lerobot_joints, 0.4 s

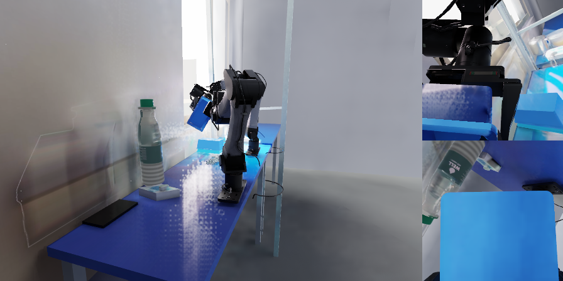R joints 24 83 70 -44 -61 94, 234 -37 252, -13 91 -40, -81 -33 -49, 92. L joints -62 66 28 40 3 29, 174 -33 269, 41 -91 4, -78 -38 -50, 3. Camera -152 1117 350, 27 -94 -19, -96 -28 0
{"right_j1.pos": 24.2, "right_j2.pos": 82.8, "right_j3.pos": 69.9, "right_j4.pos": -44.0, "right_j5.pos": -61.0, "right_j6.pos": 93.6, "right_grip.pos": 100, "left_j1.pos": -62.4, "left_j2.pos": 65.6, "left_j3.pos": 28.5, "left_j4.pos": 40.0, "left_j5.pos": 3.4, "left_j6.pos": 29.3, "left_grip.pos": 3}

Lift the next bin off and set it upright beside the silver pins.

{"right_j1.pos": 18.3, "right_j2.pos": 84.4, "right_j3.pos": 75.6, "right_j4.pos": -60.1, "right_j5.pos": -63.9, "right_j6.pos": 81.2, "right_grip.pos": 100, "left_j1.pos": -61.1, "left_j2.pos": 62.3, "left_j3.pos": 27.9, "left_j4.pos": 36.9, "left_j5.pos": 4.2, "left_j6.pos": 29.8, "left_grip.pos": 0}
